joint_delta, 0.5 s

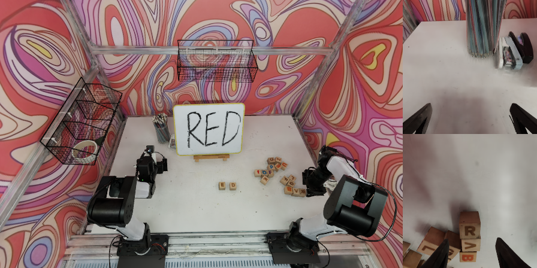R joints -28 86 54 -59 1 69, 204 -419 63, -3 0 -100, -99 15 3, 57. L joints -3 91 21 43 -5 1, 380 306 64, 89 7 -46, 5 -100 -5, 94. Camera -133 72 882, 64 -1 -77, -2 -100 0

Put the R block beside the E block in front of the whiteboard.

R495497488520488500501
